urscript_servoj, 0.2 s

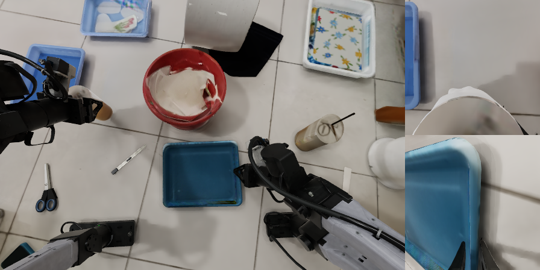R joints 31 74 23 -16 -20 38, 176 -134 17, 14 49 -86, -1 -87 -50, 15. L joints 6 90 62 -30 10 15, 394 323 123, 54 -11 -84, -21 -98 -1, 67. Camera 203 -1 557, 19 -3 -98, -4 -100 2
servoj([0.5405, 1.2859, 0.4059, -0.2862, -0.3523, 0.6675]) # right
rq_move(212) # right
servoj([0.0999, 1.5758, 1.0819, -0.5224, 0.1697, 0.2675]) # left
rq_move(70) # left

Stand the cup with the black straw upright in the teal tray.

servoj([0.5232, 1.2508, 0.4159, -0.3373, -0.3597, 0.6510]) # right
rq_move(175) # right
servoj([0.0225, 1.4939, 1.0273, -0.5436, 0.1326, 0.1974]) # left
rq_move(76) # left
